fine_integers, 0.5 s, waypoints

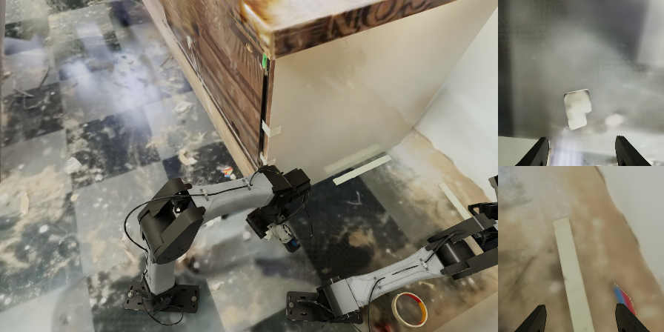R 288 -701 78, 65 2 -76, 12 -99 8, 62. L 196 -58 68, -1 2 -100, -65 76 2, 59. Camera -116 -29 857, 55 4 -83, 6 -100 0
28829,-70101,7781,29124,2208,10691,6176,19601,-5800,6842,10939,-29439,-410,5921

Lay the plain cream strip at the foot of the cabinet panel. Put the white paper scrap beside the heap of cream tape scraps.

28195,-70044,5171,29446,2121,10781,6224,19592,-5846,6266,11203,-29370,-383,5980
